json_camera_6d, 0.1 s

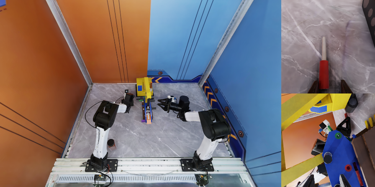R 144 70 891, -90 -23 37, 2 83 56, 36. L -119 64 1076, -8 -19 98, 100 -7 7, 33. Camera 874, 0 -65 -76
{"right": {"position": [0.144, 0.070, 0.891], "rotation": [0.438, -0.513, 0.738, 0.020, 0.826, 0.563], "gripper": 0.036}, "left": {"position": [-0.119, 0.064, 1.076], "rotation": [-0.058, -0.978, -0.199, 0.995, -0.072, 0.065], "gripper": 0.033}}

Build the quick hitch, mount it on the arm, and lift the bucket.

{"right": {"position": [0.143, 0.070, 0.891], "rotation": [0.438, -0.512, 0.739, 0.019, 0.827, 0.562], "gripper": 0.036}, "left": {"position": [-0.123, 0.060, 1.077], "rotation": [-0.074, -0.974, -0.213, 0.994, -0.090, 0.068], "gripper": 0.033}}
